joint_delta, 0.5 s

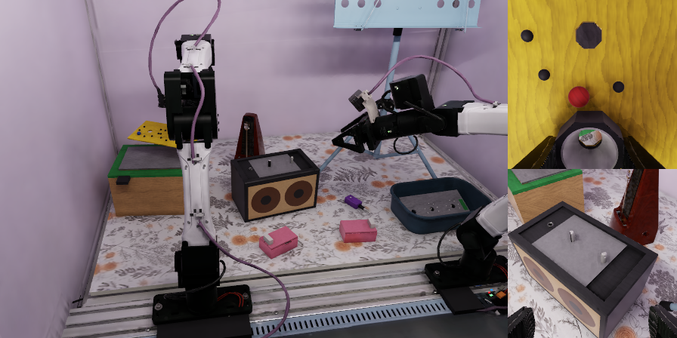R joints 36 61 46 -11 -15 -8, 268 -62 249, 56 71 -43, 79 -62 0, 60. L joints -5 113 118 -85 -12 -68, 406 306 217, 18 20 -96, 89 -45 8, 32. Camera -568 289 688, 84 -13 -52, -15 -99 1

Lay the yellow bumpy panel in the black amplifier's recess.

R500500500500500500501 L476409429570560769489
